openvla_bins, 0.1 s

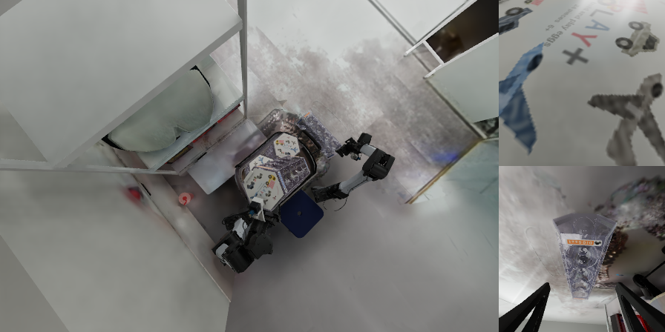R 667 -139 1360, -14 -17 98, -73 68 2, 94. L 77 123 718, 37 -83 41, 88 17 -45, 73. Camera 1449, 0 -5 -100

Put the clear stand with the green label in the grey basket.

126 130 131 126 128 127 255 144 125 136 125 119 135 87
